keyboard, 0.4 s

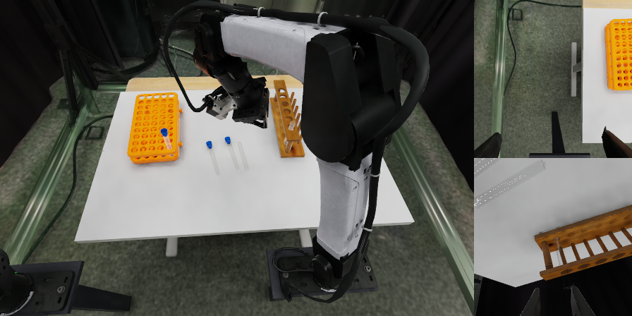R 78 421 401, 48 87 13, 14 -22 96, 26. L -474 255 308, -1 90 44, 100 -3 8, 92. Camera 551, 3 83 56, 100 -3 0

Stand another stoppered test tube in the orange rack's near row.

R> a21 f17 w2 i2 e15 j7 x1
